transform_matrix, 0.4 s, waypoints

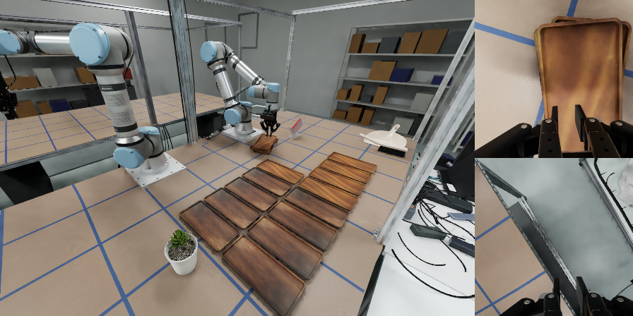R -286 -799 349, 0 -1 -100, -86 50 -1, 22. L 286 306 95, 0 0 -100, -95 -32 0, 22. Camera 958 -691 592, -61 62 -50, 72 70 0
right matrix: -0.505 -0.863 0.003 -0.286 -0.863 0.505 -0.014 -0.799 0.011 -0.010 -1.000 0.349; gripper: 0.022
left matrix: 0.322 -0.947 0.001 0.286 -0.947 -0.322 -0.001 0.306 0.002 -0.001 -1.000 0.095; gripper: 0.022

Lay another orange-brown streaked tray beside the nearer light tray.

right matrix: -0.505 -0.863 0.003 -0.286 -0.863 0.505 -0.014 -0.798 0.011 -0.010 -1.000 0.349
left matrix: 0.363 -0.932 0.000 0.312 -0.932 -0.363 -0.002 0.317 0.002 0.001 -1.000 0.060
